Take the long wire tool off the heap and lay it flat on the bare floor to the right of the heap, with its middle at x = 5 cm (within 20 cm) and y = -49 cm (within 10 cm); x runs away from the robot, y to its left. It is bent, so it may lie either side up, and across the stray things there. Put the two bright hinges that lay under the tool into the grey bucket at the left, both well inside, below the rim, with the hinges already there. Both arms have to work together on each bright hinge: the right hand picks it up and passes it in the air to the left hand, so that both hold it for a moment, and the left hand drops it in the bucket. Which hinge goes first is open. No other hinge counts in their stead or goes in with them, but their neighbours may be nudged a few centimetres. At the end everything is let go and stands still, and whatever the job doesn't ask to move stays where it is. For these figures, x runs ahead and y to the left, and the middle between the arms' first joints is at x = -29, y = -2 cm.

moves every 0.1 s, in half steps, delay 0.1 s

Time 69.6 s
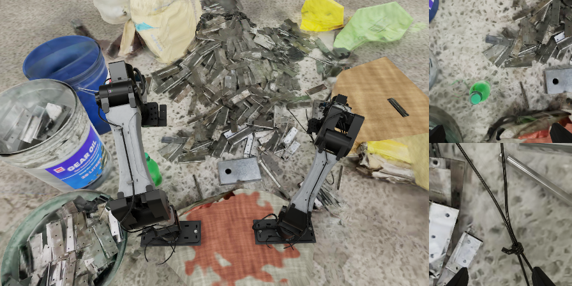C557 R614735415496596529597511477059 L447651367499590544600499505094

R422494547509542550500
R426496545509540549500
R433494542508536544500
R444494540510528536500
R455500534507520526500
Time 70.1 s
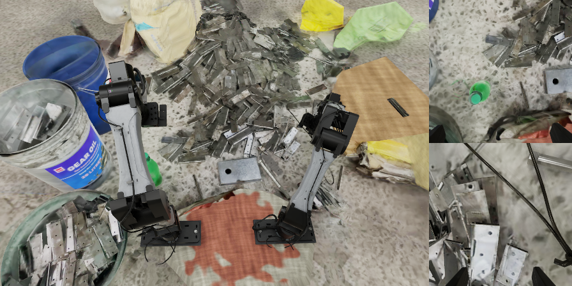C557 R604735421482592536583534456059 L447651367499590544600499505094

R466504528507512520500
R472510521506508513500
R474512518504504511500
R476510518504502509500
R473514515504502509500
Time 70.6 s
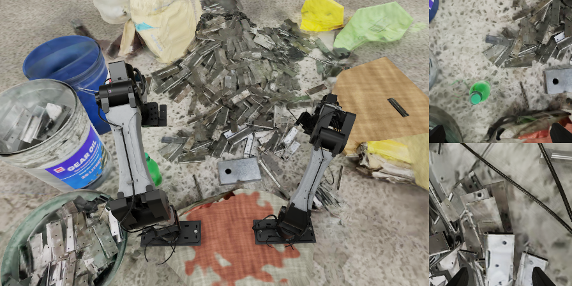C557 R602737424479590539578539451059 L447651367499590544600499505094

R473514513502500509500
R475508512502500509500
R476504508503500507500
R479500506503498507500
R480498507503498507500
